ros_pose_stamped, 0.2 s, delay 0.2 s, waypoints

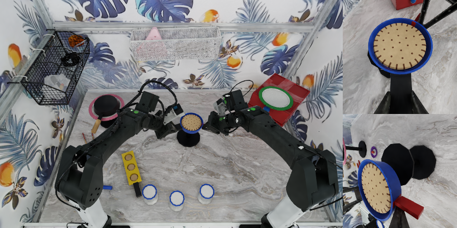R 373 -90 171, 31 59 -75, -6 -78 -63, 0. L 368 41 172, 26 -67 -70, -94 -35 -1, 28. Camera -116 58 874, 62 -1 -78, -1 -100 1
right_pose: {position: {x: 0.3725, y: -0.0901, z: 0.1710}, orientation: {x: -0.932, y: 0.079, z: -0.137, w: 0.325}}
right_gripper: {position: 0.0000}
left_pose: {position: {x: 0.3679, y: 0.0407, z: 0.1719}, orientation: {x: 0.756, y: -0.527, z: 0.322, w: 0.218}}
left_gripper: {position: 0.0278}

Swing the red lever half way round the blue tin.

right_pose: {position: {x: 0.4182, y: -0.0953, z: 0.1657}, orientation: {x: -0.938, y: 0.036, z: -0.127, w: 0.319}}
left_pose: {position: {x: 0.3653, y: 0.0408, z: 0.1698}, orientation: {x: 0.757, y: -0.527, z: 0.316, w: 0.223}}
left_gripper: {position: 0.0000}
